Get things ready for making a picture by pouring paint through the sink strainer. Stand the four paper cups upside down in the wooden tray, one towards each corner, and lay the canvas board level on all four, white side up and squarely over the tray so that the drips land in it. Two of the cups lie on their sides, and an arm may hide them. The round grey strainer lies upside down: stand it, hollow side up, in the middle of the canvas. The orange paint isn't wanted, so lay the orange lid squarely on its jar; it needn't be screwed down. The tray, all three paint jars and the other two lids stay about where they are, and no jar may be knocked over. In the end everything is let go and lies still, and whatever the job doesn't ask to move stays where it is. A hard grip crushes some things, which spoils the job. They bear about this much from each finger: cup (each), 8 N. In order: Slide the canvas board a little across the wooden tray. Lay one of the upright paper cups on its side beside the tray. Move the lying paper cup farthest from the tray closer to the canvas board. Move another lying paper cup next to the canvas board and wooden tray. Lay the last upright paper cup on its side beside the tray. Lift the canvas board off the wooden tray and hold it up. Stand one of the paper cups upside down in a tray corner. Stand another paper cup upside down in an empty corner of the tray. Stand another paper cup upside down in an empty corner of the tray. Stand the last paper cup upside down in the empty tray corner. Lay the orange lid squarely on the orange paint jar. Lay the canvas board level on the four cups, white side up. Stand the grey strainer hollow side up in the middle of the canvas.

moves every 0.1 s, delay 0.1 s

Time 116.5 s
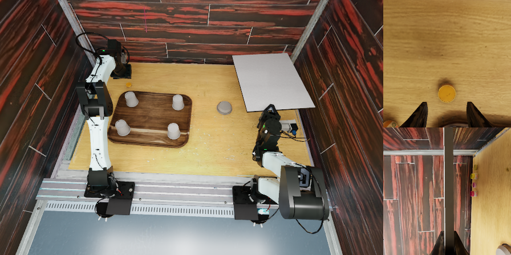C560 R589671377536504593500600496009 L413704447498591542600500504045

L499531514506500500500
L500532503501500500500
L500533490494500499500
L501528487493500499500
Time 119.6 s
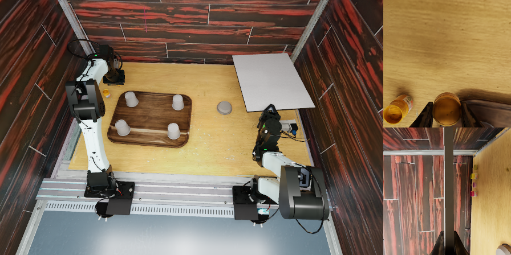C560 R589671377536504593500600496009 L403701435495592538599501512032

L459476479511491502500
L473498482505493501500
L481514479499495500500
L489508486499497500500
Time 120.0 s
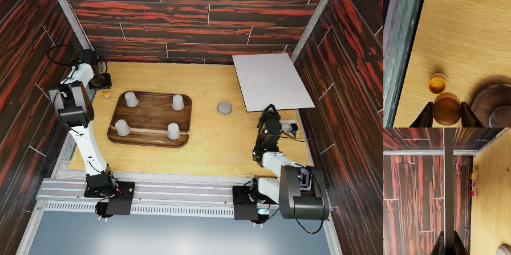C560 R589671377536504593500600496009 L391700425491592539597501522032

L492497494
L494489501504499501500
L496488502504499501500
L496488502504499501500
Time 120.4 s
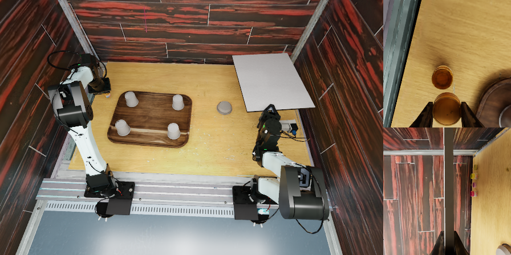C560 R589671377536504593500600496009 L390704422491593535597501524032

L496488502505499501500
L496488502504499501500
L496489501504499501500
L498490502503500501500
L499494502
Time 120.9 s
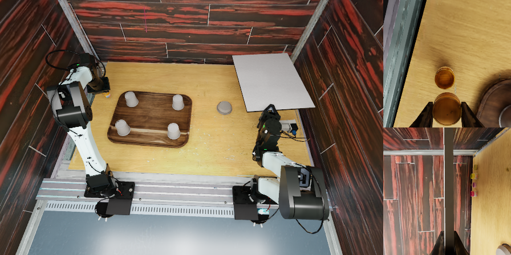C560 R589671377536504593500600496009 L389702422490592538597501524032

hold
L500502499
L501502499
L501502499
L501502499
L500502499
L500502499
hold
L501502500
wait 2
L500504501
L499507503499500499500
L497512508498500499500
L495518512497500499500
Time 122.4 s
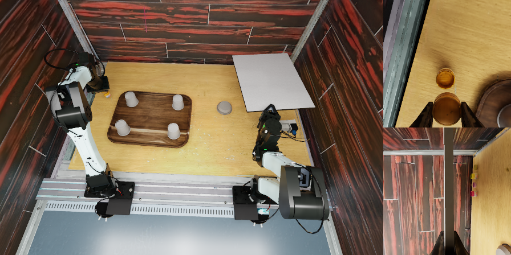C560 R589671377536504593500600496009 L389700422490592539597501524032

L494520515497500499500
L494520513497500499500
L495517510498500499500
L495513510500500500500
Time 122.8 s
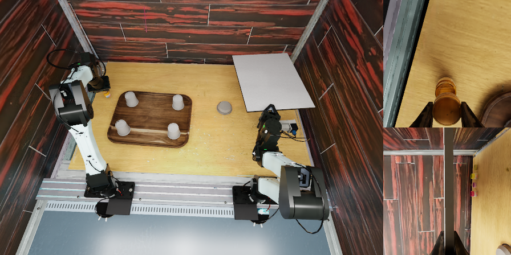C560 R589671377536504593500600496009 L387704426490592538597501525032

L497511506
L498509505
L498509504
L498509502
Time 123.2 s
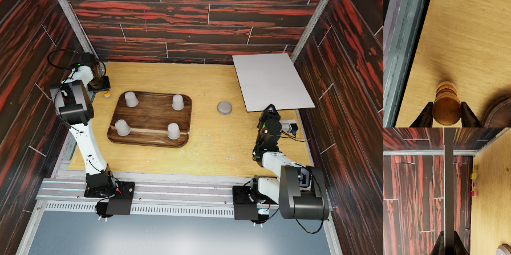C560 R589671377536504593500600496009 L387705428490592539597501525032

L499510501
L499510500
L499510500
L499509500
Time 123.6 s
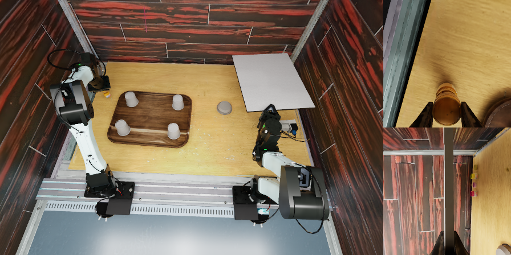C560 R589671377536504593500600496009 L387706428489591539597501525032

L500506500
hold
hold
L500498501
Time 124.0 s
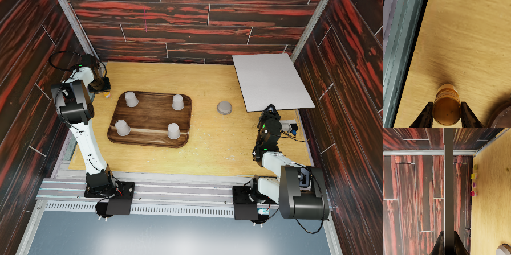C560 R589671377536504593500600496009 L386708428490592538597501525032

L500498501
L500498501
L500498501
L500498501
L500498501
L500498501
L500498501
R492499500500496500492 L500498501500500500516
R485499500500493500492 L500498501500500500516
R465501500500484499492 L500498501500500500512
R447502499499476499492
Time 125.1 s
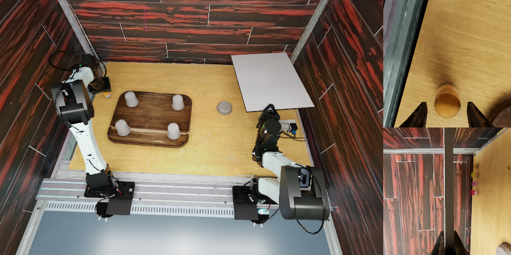C560 R588670377535503593500600496009 L386708428490592538597501525046

R432506498498470498492 L501496497
R425510497497467497492 L502493495498500499500
R424514497496466496492 L503482490497500499500
R426516496495467496492 L504471486
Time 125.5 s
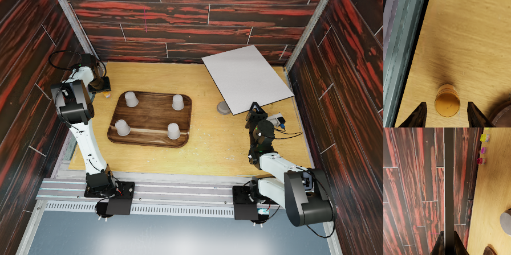C560 R567669379505501600501600499009 L386707428490592538597501525047

R427515496496467495492 L506457478
R427510496497467496492 L508444471502500500500
R425501497499467497492 L507452476503500501500
R424492498501466498492 L505472480
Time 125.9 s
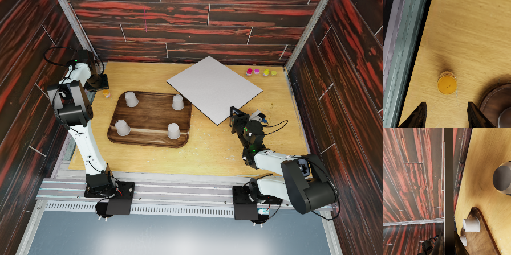C560 R545677378472511595506599490009 L388697424490592537597501524047

R423487498503466499492 L504496486
R423488496502465500492 L503509487496500499500
R424493494500465499492 L502506490
R425497492499465498492 L502503492
